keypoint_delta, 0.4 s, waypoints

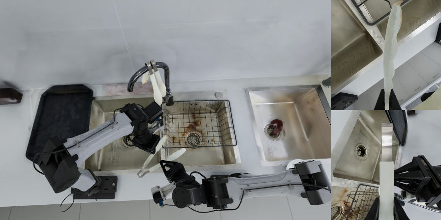R -13 724 62, -66 49 57, -27 -86 43, 22. L -60 755 117, 26 87 -42, 83 -42 -37, 8. Camera 885, -1 93 37, 100 1 0

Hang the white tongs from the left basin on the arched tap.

R500501500494480510505517492 L500500500529486488472515513
